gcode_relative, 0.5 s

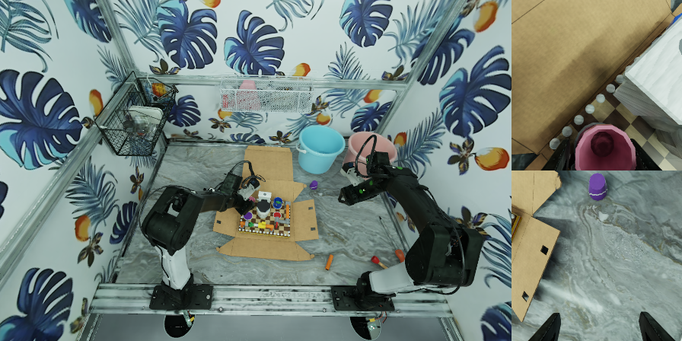R 325 -299 159, 31 17 -94, 37 -93 -5, 69. L 364 90 41, 39 -48 -78, -77 -64 1, 49. Camera -135 84 854, 64 -2 -76, 0 -100 3

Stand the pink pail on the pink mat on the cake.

T1 G91 G1 X47.6 Y17.8 Z-38.7 A4.8 B-9.2 C7.6 S69.6
T2 G91 G1 X0.1 Y-0.6 Z0.0 A0.0 B0.0 C0.2 S49.3
